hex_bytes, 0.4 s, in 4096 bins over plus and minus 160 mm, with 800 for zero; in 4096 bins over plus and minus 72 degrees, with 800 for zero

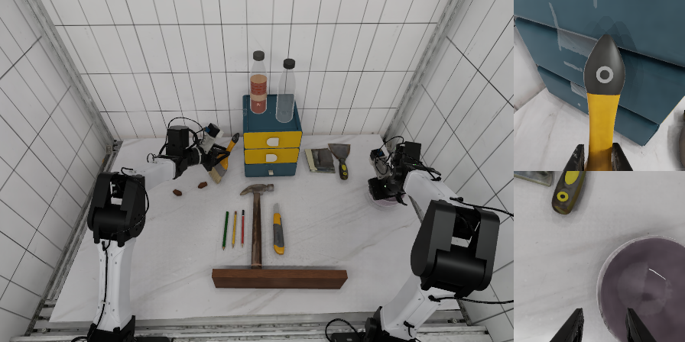R 388 716 523, 4 87 49, 97 -14 17, 36. L -112 698 672, 77 37 52, 56 -1 -83, 20. Camera 805, 0 77 64, 100 0 0

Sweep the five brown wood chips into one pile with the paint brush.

8008008008008008009CF82C81E74580B809816FFF
